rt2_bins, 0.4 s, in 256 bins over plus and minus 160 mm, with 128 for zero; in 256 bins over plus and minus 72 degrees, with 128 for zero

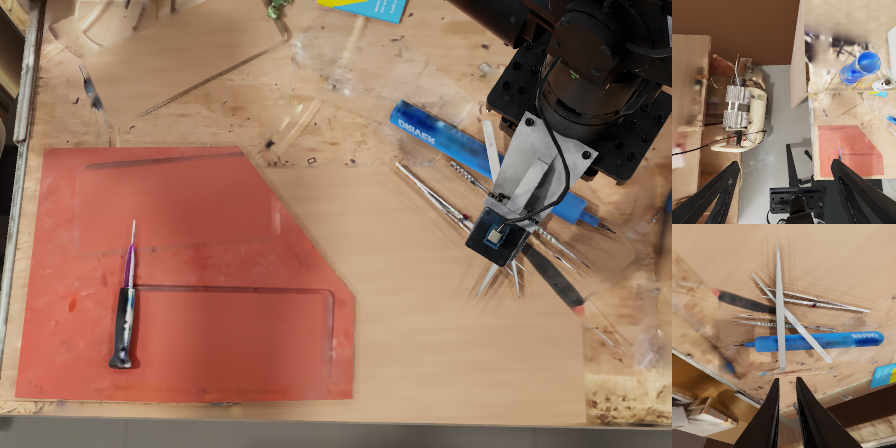R 261 -107 68, 8 -2 -100, 55 84 3, 19. L 273 442 306, 48 0 -88, -1 -100 0, 95. Camera 0 8 702, 30 7 -95, 2 -100 -7

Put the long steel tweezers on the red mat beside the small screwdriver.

0 129 128 126 128 128 128 201 128 128 128 128 128 128 0
